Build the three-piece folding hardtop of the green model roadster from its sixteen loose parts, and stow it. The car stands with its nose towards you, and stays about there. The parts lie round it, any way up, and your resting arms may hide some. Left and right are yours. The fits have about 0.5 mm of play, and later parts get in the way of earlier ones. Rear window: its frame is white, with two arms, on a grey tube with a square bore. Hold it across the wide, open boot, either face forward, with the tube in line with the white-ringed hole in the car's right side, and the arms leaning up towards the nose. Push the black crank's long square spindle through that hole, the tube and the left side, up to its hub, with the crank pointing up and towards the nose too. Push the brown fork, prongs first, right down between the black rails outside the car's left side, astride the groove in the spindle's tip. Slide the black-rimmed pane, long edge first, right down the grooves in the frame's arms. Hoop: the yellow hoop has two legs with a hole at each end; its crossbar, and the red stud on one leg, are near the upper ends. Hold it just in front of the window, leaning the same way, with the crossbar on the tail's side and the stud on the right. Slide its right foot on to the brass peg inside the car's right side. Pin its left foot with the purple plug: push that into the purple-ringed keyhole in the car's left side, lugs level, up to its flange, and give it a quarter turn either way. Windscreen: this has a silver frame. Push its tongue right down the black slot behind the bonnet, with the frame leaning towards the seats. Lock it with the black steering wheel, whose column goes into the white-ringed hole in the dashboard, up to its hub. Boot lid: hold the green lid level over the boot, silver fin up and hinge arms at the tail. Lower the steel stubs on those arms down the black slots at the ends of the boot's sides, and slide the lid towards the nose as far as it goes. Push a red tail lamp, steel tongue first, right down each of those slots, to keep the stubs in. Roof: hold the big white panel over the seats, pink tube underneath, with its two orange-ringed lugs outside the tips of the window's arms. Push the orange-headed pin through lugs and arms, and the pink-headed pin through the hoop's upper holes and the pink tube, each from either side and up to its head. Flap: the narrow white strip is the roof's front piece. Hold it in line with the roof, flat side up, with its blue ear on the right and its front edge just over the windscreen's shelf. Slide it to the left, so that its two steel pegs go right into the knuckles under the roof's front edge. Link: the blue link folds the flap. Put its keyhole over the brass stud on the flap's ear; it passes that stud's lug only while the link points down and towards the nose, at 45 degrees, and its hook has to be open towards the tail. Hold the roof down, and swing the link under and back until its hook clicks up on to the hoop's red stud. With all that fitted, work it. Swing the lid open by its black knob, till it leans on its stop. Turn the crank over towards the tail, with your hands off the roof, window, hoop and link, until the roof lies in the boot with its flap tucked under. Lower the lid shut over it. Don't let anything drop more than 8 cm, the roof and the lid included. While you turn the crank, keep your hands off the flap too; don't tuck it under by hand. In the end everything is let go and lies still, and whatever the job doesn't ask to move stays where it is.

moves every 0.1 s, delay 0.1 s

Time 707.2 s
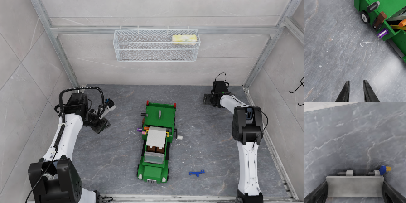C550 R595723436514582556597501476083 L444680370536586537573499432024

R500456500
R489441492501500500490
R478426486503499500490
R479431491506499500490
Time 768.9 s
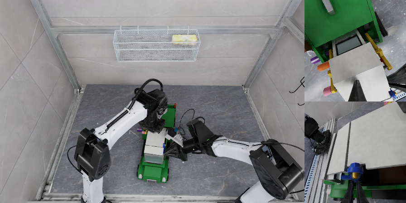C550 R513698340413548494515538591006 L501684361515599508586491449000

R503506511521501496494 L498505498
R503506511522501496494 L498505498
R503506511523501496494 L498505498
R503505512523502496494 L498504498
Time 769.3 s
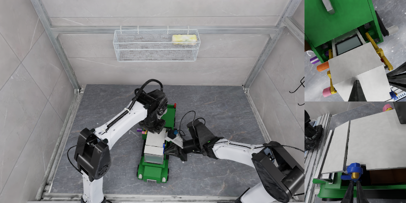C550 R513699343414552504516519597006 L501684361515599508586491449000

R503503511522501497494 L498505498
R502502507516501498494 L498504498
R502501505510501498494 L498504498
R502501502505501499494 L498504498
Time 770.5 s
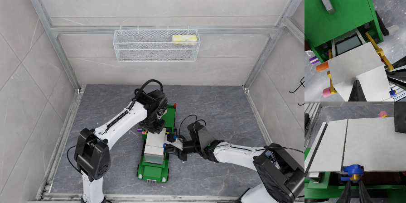C550 R513699346416552514516500599035 L501684361515599508586491449000

R503502501 L500498499
R502499499499501500500 L500499500
R501496498500500501500 L500500500
R501496498
R501496497501501501500
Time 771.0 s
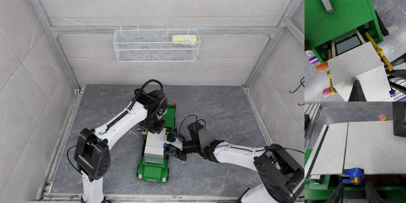C550 R513698346415551514516499599035 L501684361515599508586491449000

R501496496501501501500
R501495496501501502500
R501494497
R502497499
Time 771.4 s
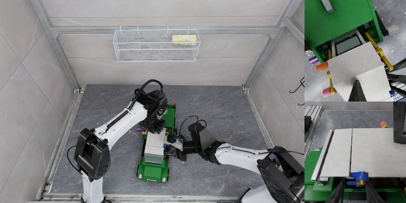C550 R512696345414549515515496599035 L501684361515599508586491449000

R502500499
R503503499
R503503499498502500500
R503503499498502500500
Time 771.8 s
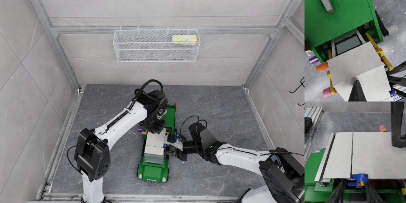C550 R512695344414549515515495599035 L501684361515599508586491449000

R502503500498502500500
R502502500498502500500
R502503500497502500500
R503503500497502499500
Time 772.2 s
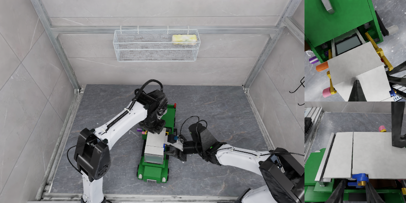C550 R512695344414548516515494599035 L501684361515599508586491449000

R503503500497502499500
R503503500497502499500
R503503500497502499500
R503503499497502499500
R503503499497502499500
R503503499497502499500
R502504499497501499500
R502504499497501499500
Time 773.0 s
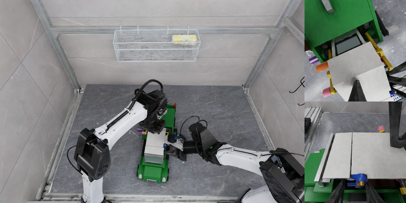C550 R512695345414548517516494599035 L501684361515599508586491449000

R502504499497501499500
R502505498497501499500
R502504498497501499500
R502504499497501499500
R502504499497501499500
R503504499497501499500
R503504499497501499500
R502504499497501499500
R504505500496500499500
R505506501496498498500
R505506501496498498500
R503505500496498498500
R502504502497499499500
R502503502
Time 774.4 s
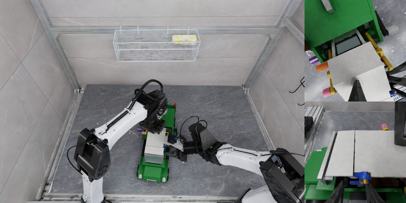C550 R513695344414549514514495599035 L501684361515599508586491449000

R502503503
R502503503
R502503503
R502503503
R502503503
R502503503
R501503502
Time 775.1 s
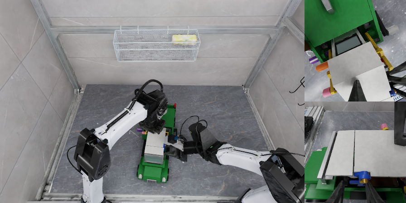C550 R513695344414549514514496599035 L501684361515599508586491449000

R500503500
R500502499
hold
hold
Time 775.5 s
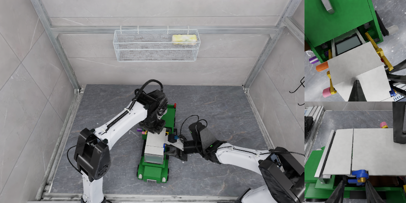C550 R513696344414550513514497599035 L501684361515599508586491449000

R500501500500500500465
R500501501500500500465
R500500501500500500479
R500500501500500500479
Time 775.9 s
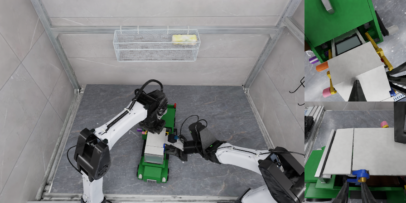C550 R513696344414550513514498599022 L501684361515599508586491449000

R500500500500500500479
hold
R499500502508500499490 L500501500
R499499503515500498490 L500501499
R499499506522500497490
R501499509526502497490
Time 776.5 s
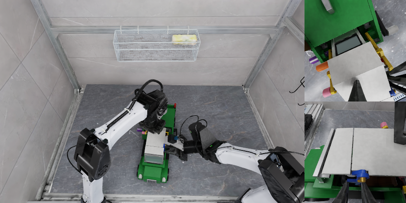C550 R513696345415550515513492599022 L501684361515599508586491449000

R501498509529502497490
R501496510530502497490
R501495510530503496490
R502495510530503496490
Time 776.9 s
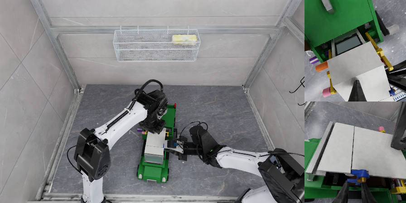C550 R514696348416547528511465593022 L501684361515599508586491449000

R502494510530503496490
R502493509530503496490
R502493509530503496490
R502492509530503497490
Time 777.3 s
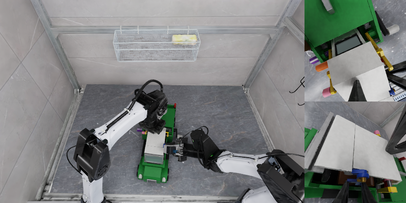C550 R514696350419542540510442581022 L501684361515599508586491449000

R501491509530503497490
R501491508529503497490
R501490507529502497490
R501489506530502497490
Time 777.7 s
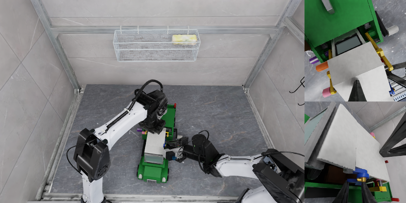C550 R515694353420533551508423563022 L501684361515599508586491449000

R501491504522502498490
R501492502515502500490
R500493501509502500490
R500495499506502501490
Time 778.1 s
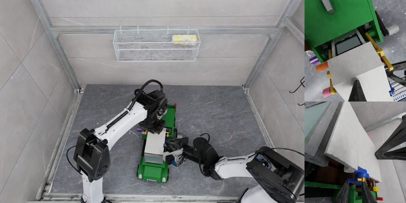C550 R515693354421527555505414550022 L501684361515599508586491449000

R500495499504502501490
R500495499503502502490
R500496499503502502490
R500496499503502502490
